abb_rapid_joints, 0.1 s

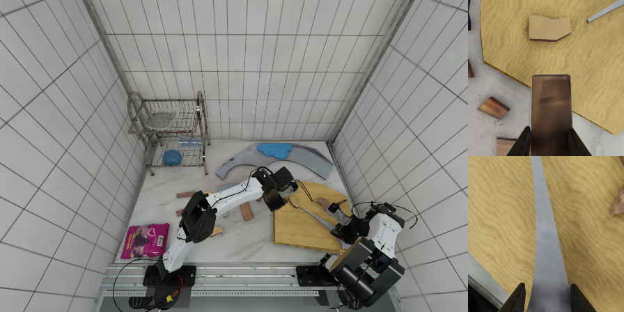R joints -49 67 43 -68 -22 -88, 152 -380 81, 26 27 -93, 64 -77 -4, 39. L joints -58 123 112 -57 4 9, 258 -134 114, 12 -34 -93, -93 -38 2, 36. Camera -115 49 892, 64 0 -77, 0 -100 0
T_ROB_R: MoveAbsJ [-49.5,67.4,43.4,-68.1,-22.4,-88.4], vmax, fine, tool0;
T_ROB_R: g_MoveTo 39.2;
T_ROB_L: MoveAbsJ [-58.2,123.3,112.5,-57.4,4.2,8.7], vmax, fine, tool0;
T_ROB_L: g_MoveTo 36.5;

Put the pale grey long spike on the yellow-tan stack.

T_ROB_R: MoveAbsJ [-59.3,74.6,46.9,-63.5,-24.9,-94.0], vmax, fine, tool0;
T_ROB_R: g_MoveTo 0.0;
T_ROB_L: MoveAbsJ [-63.4,135.9,127.4,-64.1,1.0,1.4], vmax, fine, tool0;
T_ROB_L: g_MoveTo 0.0;
